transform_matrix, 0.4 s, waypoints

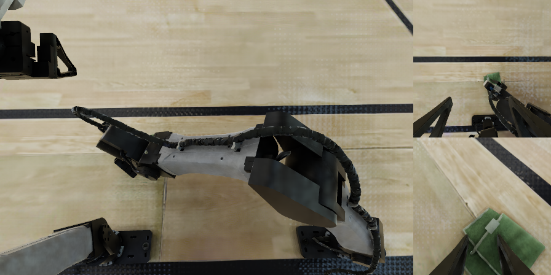R 241 263 22, 39 51 -77, 79 -61 -1, 48. L 274 320 312, 47 -2 -88, 0 -100 2, 93. Camera 17 49 551, 46 -2 -89, -2 -100 1
right matrix: 0.470 0.793 0.387 0.241 0.604 -0.609 0.514 0.263 0.643 -0.007 -0.765 0.022; gripper: 0.048
left matrix: 0.882 -0.003 0.472 0.274 0.005 -1.000 -0.015 0.320 0.472 0.016 -0.882 0.312; gripper: 0.093

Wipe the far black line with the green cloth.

right matrix: 0.499 0.788 0.361 0.240 0.652 -0.616 0.443 0.262 0.571 0.014 -0.821 0.052
left matrix: 0.882 -0.003 0.472 0.274 0.005 -1.000 -0.015 0.320 0.472 0.016 -0.881 0.312
